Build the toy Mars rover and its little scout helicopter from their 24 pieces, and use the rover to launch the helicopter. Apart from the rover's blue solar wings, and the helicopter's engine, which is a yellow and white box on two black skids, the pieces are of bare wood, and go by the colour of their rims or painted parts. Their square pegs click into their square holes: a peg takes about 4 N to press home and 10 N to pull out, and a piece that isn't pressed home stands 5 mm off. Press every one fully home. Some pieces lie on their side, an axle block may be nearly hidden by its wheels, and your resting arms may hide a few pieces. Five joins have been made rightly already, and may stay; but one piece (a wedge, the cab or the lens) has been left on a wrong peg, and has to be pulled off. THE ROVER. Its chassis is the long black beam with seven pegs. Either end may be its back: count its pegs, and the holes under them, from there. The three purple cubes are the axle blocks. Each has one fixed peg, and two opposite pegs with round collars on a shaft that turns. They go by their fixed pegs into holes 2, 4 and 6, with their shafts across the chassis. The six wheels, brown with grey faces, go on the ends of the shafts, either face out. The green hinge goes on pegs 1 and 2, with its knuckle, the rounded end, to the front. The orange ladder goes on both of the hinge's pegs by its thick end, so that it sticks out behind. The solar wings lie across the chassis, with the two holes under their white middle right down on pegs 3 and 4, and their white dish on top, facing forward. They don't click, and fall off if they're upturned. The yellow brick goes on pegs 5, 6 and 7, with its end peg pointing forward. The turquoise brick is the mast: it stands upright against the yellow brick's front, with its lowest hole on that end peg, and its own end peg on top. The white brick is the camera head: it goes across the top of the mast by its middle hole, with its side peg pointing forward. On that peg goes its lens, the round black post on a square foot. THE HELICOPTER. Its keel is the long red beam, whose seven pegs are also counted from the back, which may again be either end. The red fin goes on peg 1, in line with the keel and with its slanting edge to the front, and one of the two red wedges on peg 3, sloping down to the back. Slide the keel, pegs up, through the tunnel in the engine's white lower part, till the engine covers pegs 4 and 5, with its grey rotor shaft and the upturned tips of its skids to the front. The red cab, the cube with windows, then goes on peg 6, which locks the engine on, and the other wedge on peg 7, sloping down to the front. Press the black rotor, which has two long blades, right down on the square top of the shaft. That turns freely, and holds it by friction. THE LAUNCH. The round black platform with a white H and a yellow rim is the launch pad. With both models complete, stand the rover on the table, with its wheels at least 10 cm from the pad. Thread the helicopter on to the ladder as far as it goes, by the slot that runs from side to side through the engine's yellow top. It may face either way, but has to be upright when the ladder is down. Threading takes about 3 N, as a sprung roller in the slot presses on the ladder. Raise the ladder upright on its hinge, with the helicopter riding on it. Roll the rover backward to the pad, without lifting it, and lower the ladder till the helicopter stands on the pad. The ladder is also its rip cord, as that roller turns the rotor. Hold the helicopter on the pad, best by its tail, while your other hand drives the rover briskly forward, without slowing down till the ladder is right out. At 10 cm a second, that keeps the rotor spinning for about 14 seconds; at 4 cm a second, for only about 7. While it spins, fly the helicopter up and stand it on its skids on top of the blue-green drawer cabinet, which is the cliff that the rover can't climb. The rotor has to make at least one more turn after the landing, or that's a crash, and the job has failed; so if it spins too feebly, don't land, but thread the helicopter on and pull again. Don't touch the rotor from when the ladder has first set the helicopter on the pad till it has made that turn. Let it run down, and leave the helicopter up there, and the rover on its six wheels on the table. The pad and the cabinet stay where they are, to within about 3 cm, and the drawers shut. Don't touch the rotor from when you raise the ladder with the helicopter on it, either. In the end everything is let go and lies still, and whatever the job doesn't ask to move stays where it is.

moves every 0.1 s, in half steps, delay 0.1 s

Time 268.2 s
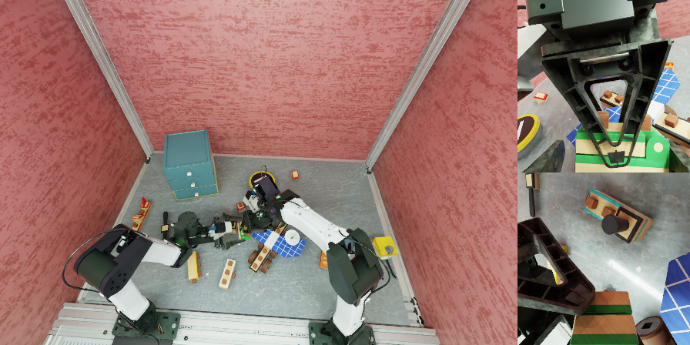C551 R488693341440580497576558530031 L488691341597513522517529406077

R491492499500496504490 L499508498
R493492503 L499508498
R495492504 L499506498
R495494504
R497498503
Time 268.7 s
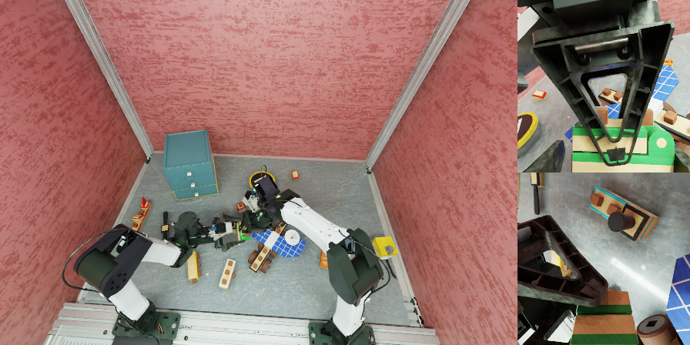C551 R487692341438579495574560530031 L488692341596515522517529406077

hold
R501504502
R501504502
R500504500
R500504500
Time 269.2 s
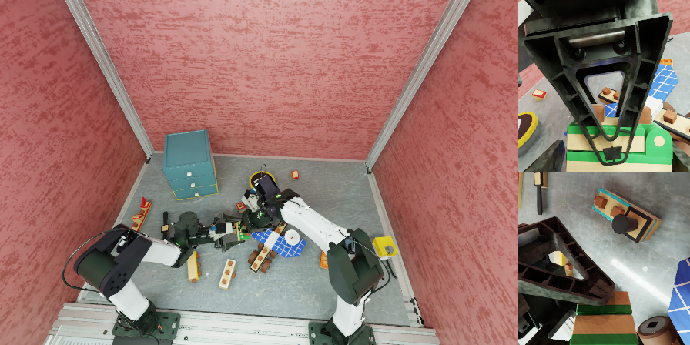C551 R487692341438578496574560531031 L488692341596515522517529406077

R500504500
R501504502
hold
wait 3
R508502503495512491490 L481496495
R515502505487524484490 L460494492
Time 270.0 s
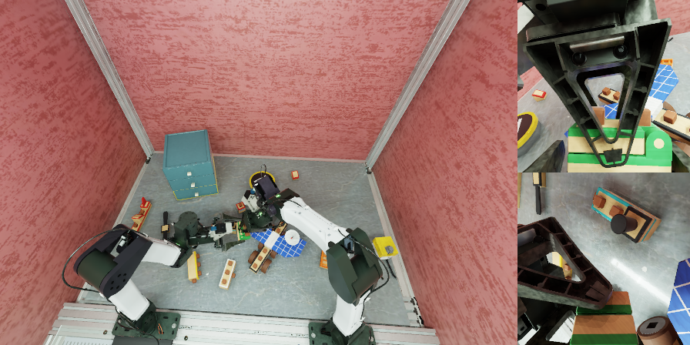C551 R487692341438579495574560531031 L488692341596515522517530406077

R530506512482536475490 L445496485
R547512516478542470490 L439502476
R565518518476546466490 L462510474494508502500
R577522517475546464490 L484514476494508502500
R591524525475548463490 L498518479494508502500
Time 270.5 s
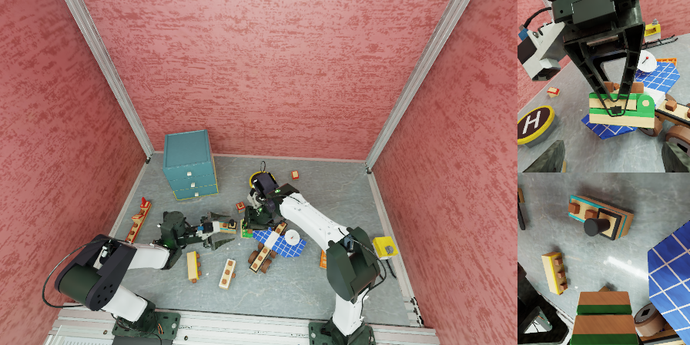C551 R493692344449586498586551509031 L478689341596513525520532407077

R598524526475548463490 L500518483493506503500
R599526524475546463490 L499518486493506503500
R599528517475546463490 L499516487494506502500
R574522508480534471490 L500514489496504501500
R566522504480532471490 L499510492
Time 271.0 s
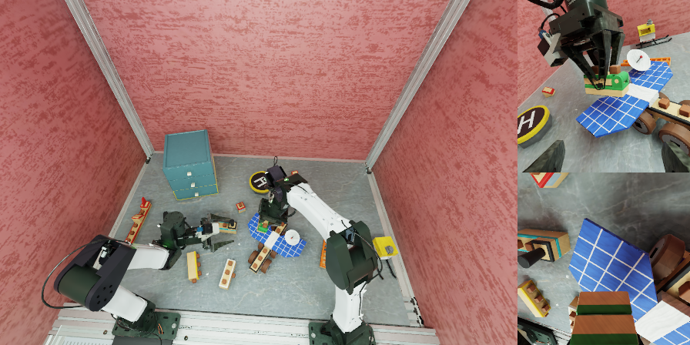C551 R507695350464593498592535483031 L478690340596514523518531406077

R562520504481530473490 L500508496
R560518507484530474490 L500504500
R560520505484530474490 L501504502
R554518501484528474490 L499504503
R545516500485526478490
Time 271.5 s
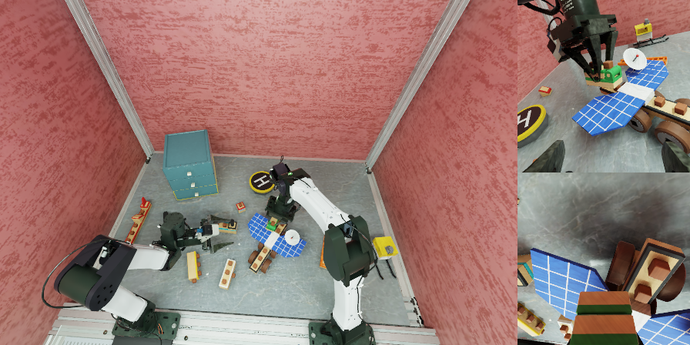C551 R515697353475596494591522465031 L478691339597515522517529406077

R540516497486522480490
R536512494488520481490
R534514493486522480490
R532516494484526476490
R535520495484530474490
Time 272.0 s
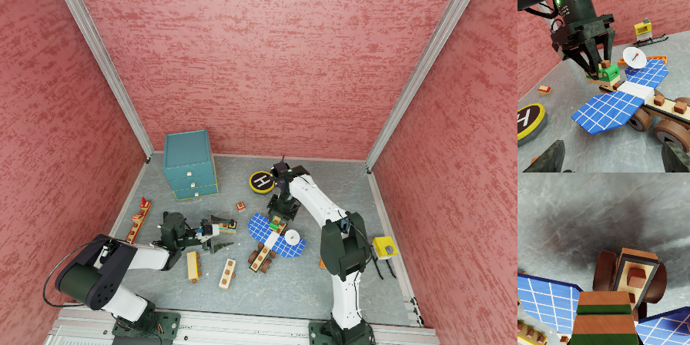C551 R518699354480598491589514456031 L478691339596515522517529406077

R531518492484524476490
R527512487488518481490
R525506488492512486490
R523504487493508488490
R521504488494506490490
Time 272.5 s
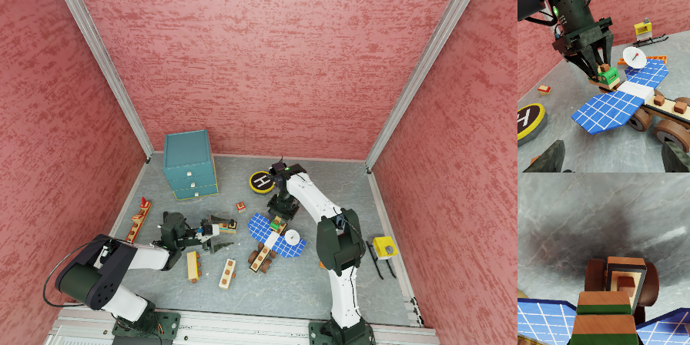C551 R520701354485598488585506447031 L478691339596515522517529406077

R520504490496506489490
R516502492496504491490
R513502495498504494490
R509502495
R506502498
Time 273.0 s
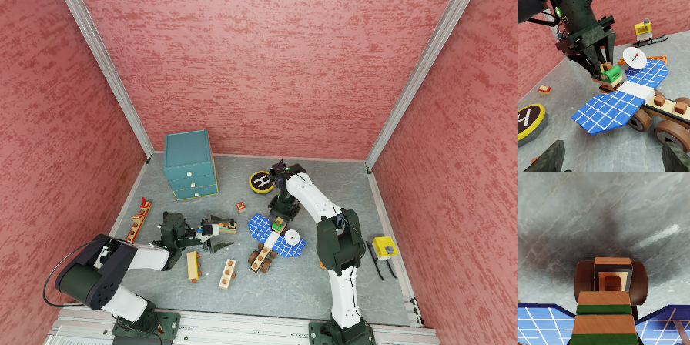C551 R522701353489598486584502445031 L478691339597515522517529406077

R503502497
R501502497
R500502496
hold
hold
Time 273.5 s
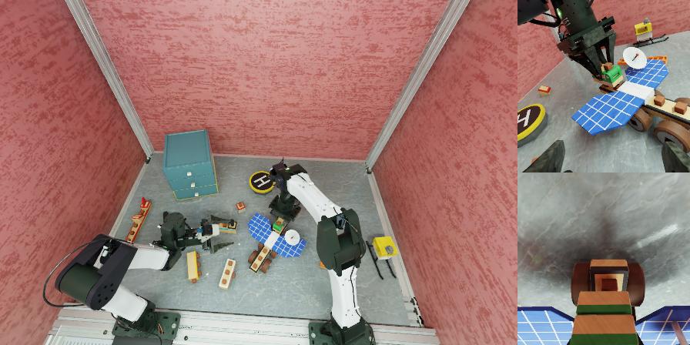C551 R522702353490598486583501445031 L478691339597515522517530406077

hold
R497496503
R497496503
R499496503
R503500501
R507504502503502503490
R509504501
R505498502
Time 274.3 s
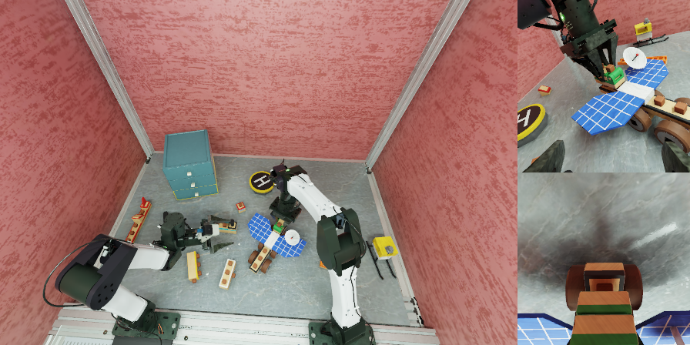C551 R523703352490598485583500444031 L478691339597515522517530406077

R500492504505500502490
R498494501
R496494501
R498492501
R498492501
R498492501
R498492501
R498492501
R498494501
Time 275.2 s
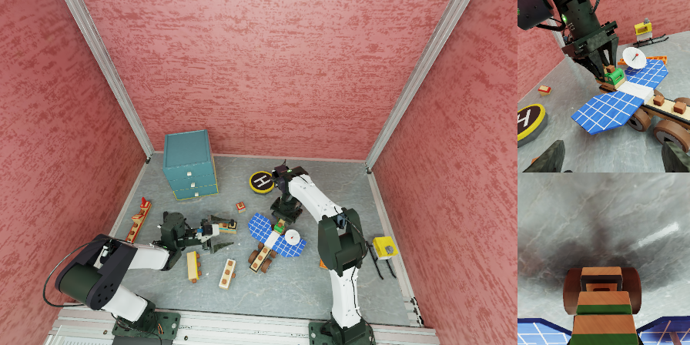C551 R524704353489598486583501444031 L478691339597515522517530406077

R497494499
R497498499
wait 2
R497504497
R496508495
R496506495
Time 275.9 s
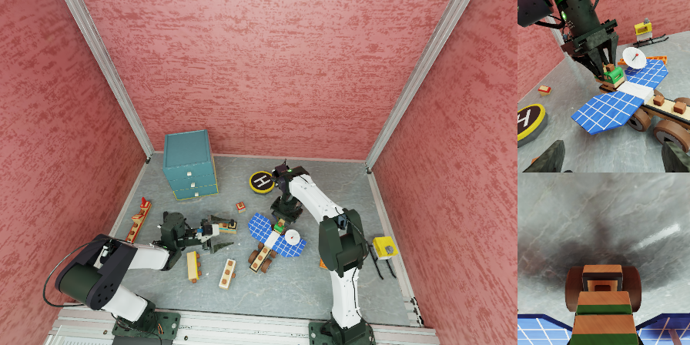C551 R524703353489598487583502444031 L478691339597515522517530406077

R497502499
R496500501
hold
hold
hold
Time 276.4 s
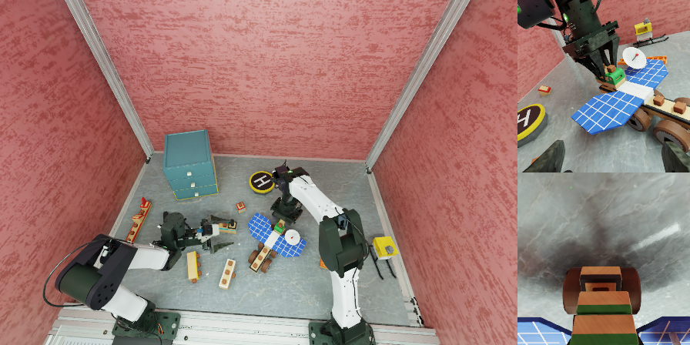C551 R524704352489598487583502444031 L478691339597515522517530406077

hold
hold
hold
R497502497
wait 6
R500504500
R500506500
R501506502
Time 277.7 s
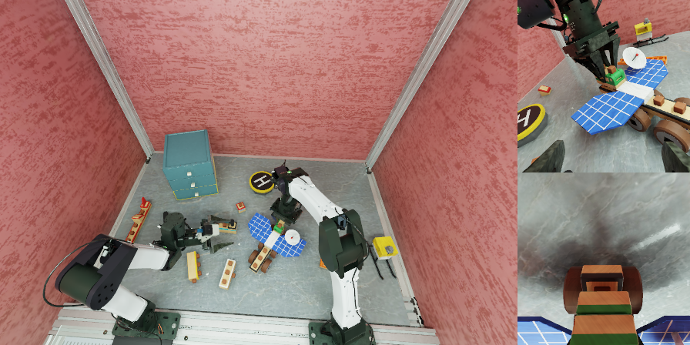C551 R523704352489599487582502443031 L478691339597515522517530406077

R503508501
R503508501
R502508499
R504506499
R504504499
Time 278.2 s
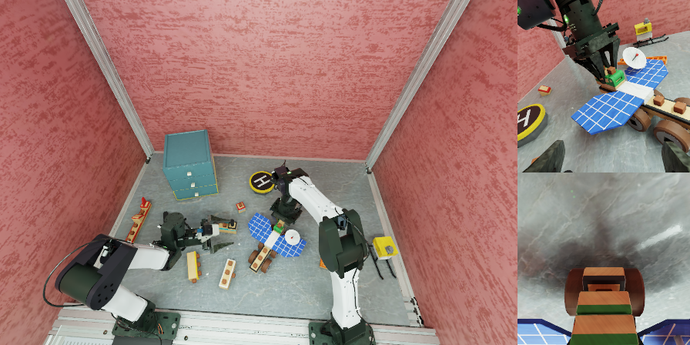C551 R523705353488599488582503444031 L478691339597515522517530406077

R504504499
R504504499
R504504499
R502504499
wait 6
R506524498495500498490
R509542496493500494490
R509546495493500494490
R509550495493498492490
R512560493489498489490
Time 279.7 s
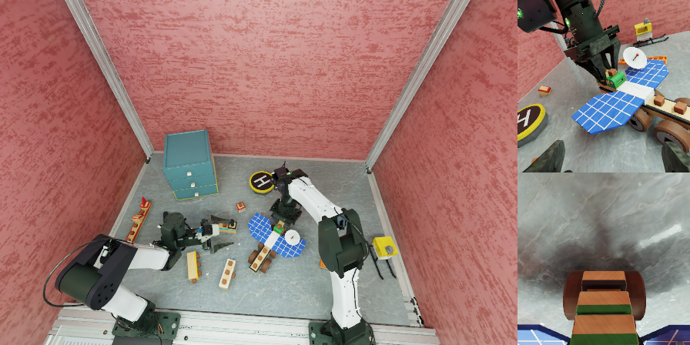C551 R523706352488598487582502443031 L478691339597515522517530406077

R513558495489500489490
R513556495489500489490
R513550495492500490490
R508530499495498493490
R504510500499500498490
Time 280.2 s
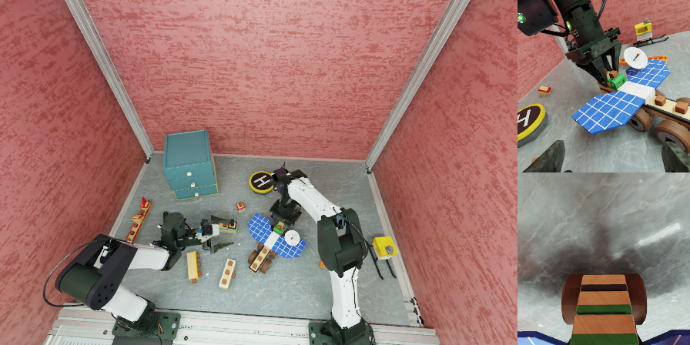C551 R523707352488598486582502443031 L478691339597515522517530406077

R504510500
R504510500
R504512500
R504510500
R504512500
R504512500
R504512500
R504510500
R504510500
R504510500
R504510500
R504512500
R504510500
R506520500498498494490
R508530499497498493490
R512552498492498490490
R518568495490498487490
R518572495488498485490
R517570493488498485490
R519570493488498485490
R511538496495498491490
R506508498499500498490
R506508498
R504510500
R504510500
R504512500
R504512500
R504510500
R504510500
R504510500
R504510500
R504510500
R504510500
R504510500
R504510500
R502506499499500498514
R500500500500500500506
R500500500500500500505
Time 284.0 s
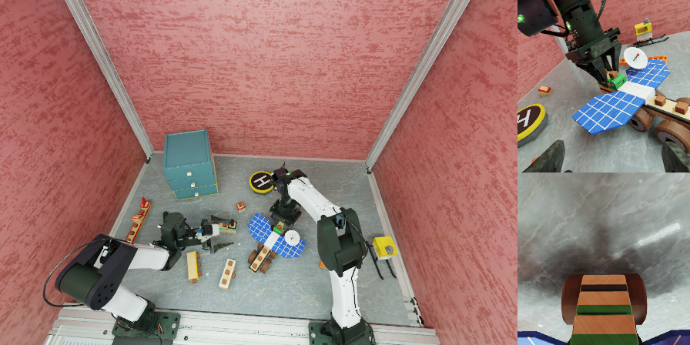C551 R523707351489598485582501443040 L478691339597515522517530406077

R500496504
R498496505
R498494505
R498496505
R498494505
R498496505
R498496505
R498496505
R498496505
R498496505
R500496504
R499496503
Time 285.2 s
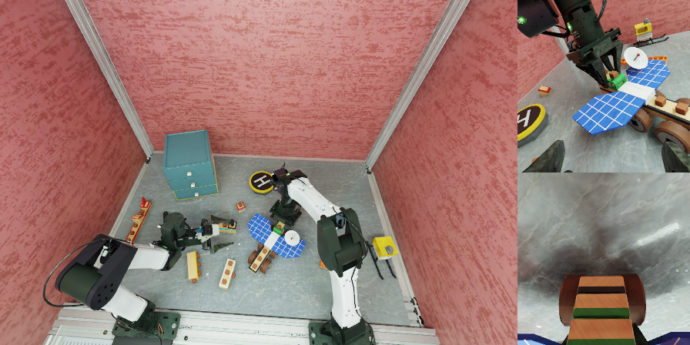C551 R523707352489598485582501443037 L478691339597515522517530406077

hold
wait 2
R507492508
R513484516
R518480525
R524480523
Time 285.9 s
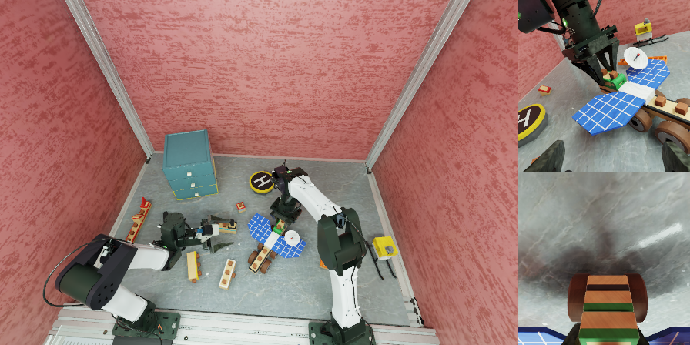C551 R524704355488598487582503443037 L478691339597515522517530406077

R526482522
R524482518
R540454508500490496500
R555428498504484494500
R568430471503482492500
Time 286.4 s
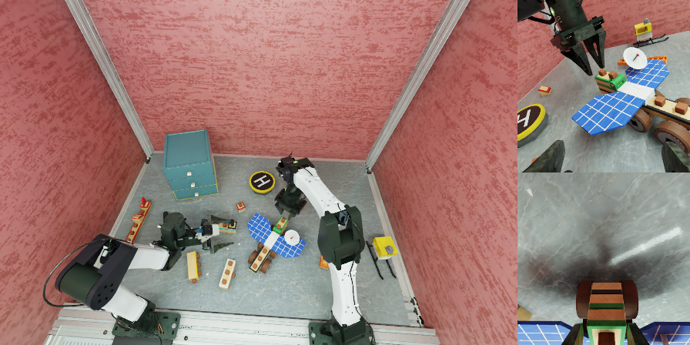C551 R528699360488599488583503444037 L478691339597515522517530406077

R576440451506482493500
R572450438506482493500
R570464432509482495500
R566480433509482496500
R563494437509484496500
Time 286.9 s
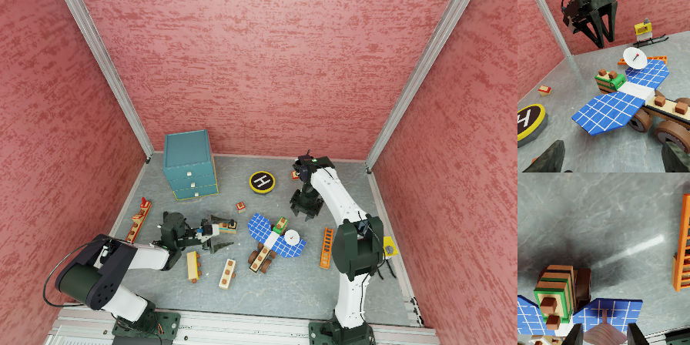C551 R542690351493599489587501451037 L478691339597515522517530406077

R560506445512484498500
R557512448516484496500
R555518449516484496500
R552526452516484498500
R550532457518484497500
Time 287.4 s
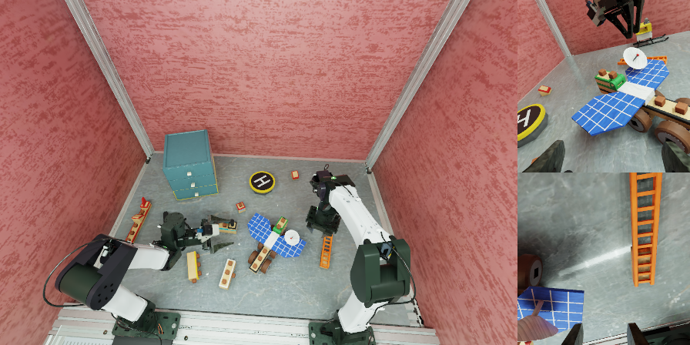C551 R554693337495599490590500457037 L478691339597515522517530406077

R545536461516484498500
R530526478516486496500
R521528492516486498500
R514530497514488497500
R515534494512490498500
